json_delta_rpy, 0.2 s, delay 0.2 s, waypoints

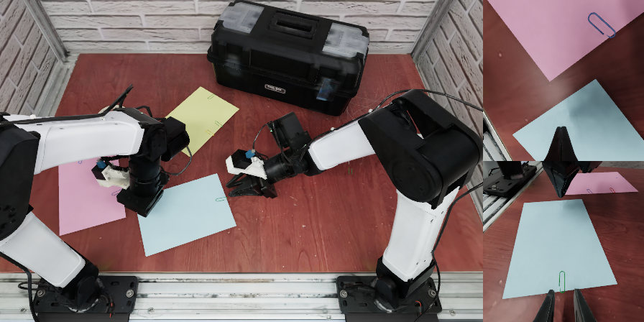R 227 11 38, -20 86 -47, 97 23 0, 22. L 175 212 37, -17 23 -96, 91 -34 -24, 0. Camera -118 -6 707, 53 0 -85, 0 -100 0

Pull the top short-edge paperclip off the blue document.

{"right": {"position": {"x": -2.1, "y": 2.3, "z": -8.0}, "rotation": {"roll": -0.6, "pitch": 0.3, "yaw": 0.9}, "grip": 0.24}, "left": {"position": {"x": 0.1, "y": 0.1, "z": 0.0}, "rotation": {"roll": -0.6, "pitch": -0.4, "yaw": -0.6}}}
